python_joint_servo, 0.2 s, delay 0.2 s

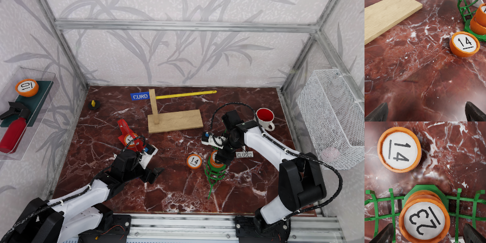R joints 22 91 62 -50 -13 -49, 277 -154 90, 9 28 -96, 95 -31 0, 83. L joints -30 60 14 8 14 4, 231 125 78, 55 -59 -59, -69 -72 8, 87. Camera -146 6 945, 57 0 -82, 2 -100 1
right.servo_j([0.380, 1.595, 1.079, -0.873, -0.230, -0.859])
right.gripper.move(0.083)
left.servo_j([-0.516, 1.040, 0.246, 0.148, 0.239, 0.070])
left.gripper.move(0.087)

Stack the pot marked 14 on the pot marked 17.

right.servo_j([0.378, 1.557, 1.102, -0.922, -0.236, -0.859])
right.gripper.move(0.084)
left.servo_j([-0.502, 1.504, 0.322, 0.636, 0.583, 0.271])
left.gripper.move(0.088)
